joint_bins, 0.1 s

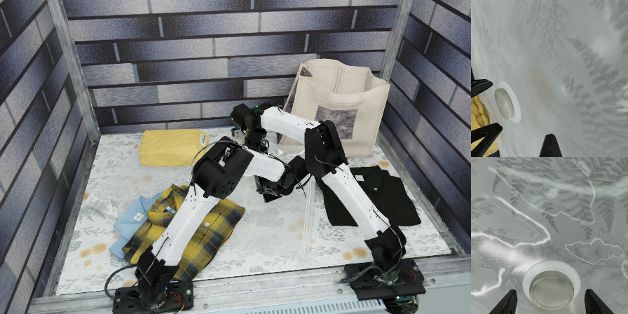R joints 34 148 139 -68 1 9, 454 2 39, 17 11 -98, 41 -91 -3, 57. L joints -56 135 95 -34 -49 21, 378 -27 13, 73 27 -63, -59 -22 -78, 0. Camera -498 152 874, 76 -9 -64, -11 -99 0

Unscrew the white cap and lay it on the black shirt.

128 129 129 127 128 128 157 128 128 128 128 128 128 0
